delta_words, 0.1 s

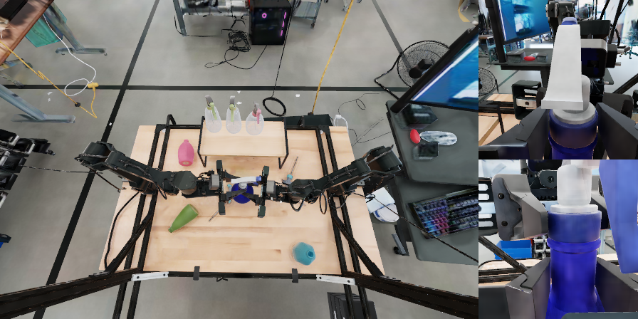R 11 661 189, -99 -3 15, 15 -1 99, 29. L 9 625 188, 99 3 10, 10 0 -100, 33. Camera 928, 0 91 42, 100 0 0

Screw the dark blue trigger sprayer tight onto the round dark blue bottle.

R up 1 near 2 ccw 2 close 29 L near 2 cw 2 close 33
